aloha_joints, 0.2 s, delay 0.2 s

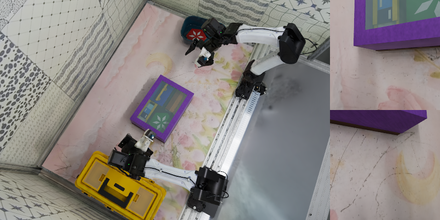R joints -4 71 44 -31 -31 -87, 303 -237 128, 47 48 -74, 87 -10 49, 87. L joints 9 89 67 -47 35 106, 356 264 157, 37 -54 -75, -87 8 -49, 87. Camera 158 376 1189, 14 -28 -95, -89 -45 0
[0.150, 1.560, 1.175, -0.818, 0.618, 1.852, 0.99, -0.075, 1.242, 0.762, -0.540, -0.541, -1.526, 0.99]

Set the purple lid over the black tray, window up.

[0.151, 1.539, 1.178, -0.834, 0.631, 1.857, 1.00, -0.075, 1.226, 0.777, -0.546, -0.544, -1.536, 1.00]
